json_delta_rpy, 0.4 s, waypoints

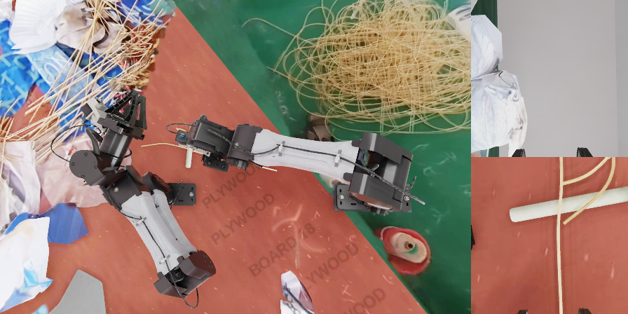R 118 150 101, 6 48 -88, 97 -23 -5, 31. L 220 295 265, 91 -41 8, -6 6 100, 32. Camera -5 -6 844, 15 11 -98, 2 -99 -11

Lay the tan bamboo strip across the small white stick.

{"right": {"position": {"x": 1.9, "y": -0.7, "z": 8.4}, "rotation": {"roll": 1.0, "pitch": -0.1, "yaw": -0.2}, "grip": 0.35}, "left": {"position": {"x": 0.0, "y": 0.0, "z": 0.2}, "rotation": {"roll": -0.1, "pitch": 0.0, "yaw": 0.0}}}
